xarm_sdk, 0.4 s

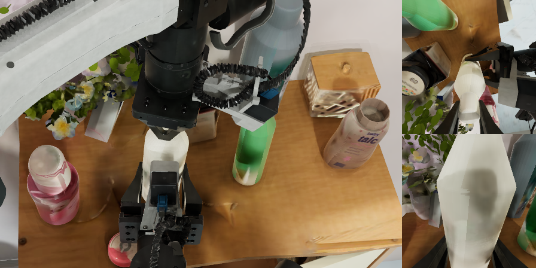R 334 113 65, 95 30 -3, 30 -95 0, 53. L 340 112 180, -2 1 -100, -99 -14 2, 26. Camera -9 13 759, 51 9 -85, 29 -95 8
right.set_servo_cartesian([333.8, 113.3, 64.8, 175.7, -88.3, 21.6])
right.set_gripper_position(476)
left.set_servo_cartesian([340.3, 112.4, 179.9, 178.8, 1.0, -81.9])
left.set_gripper_position(233)

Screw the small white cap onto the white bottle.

right.set_servo_cartesian([332.3, 115.7, 64.6, 179.5, -88.2, 19.1])
right.set_gripper_position(341)
left.set_servo_cartesian([339.3, 114.3, 175.3, 177.7, 1.0, -123.4])
left.set_gripper_position(87)
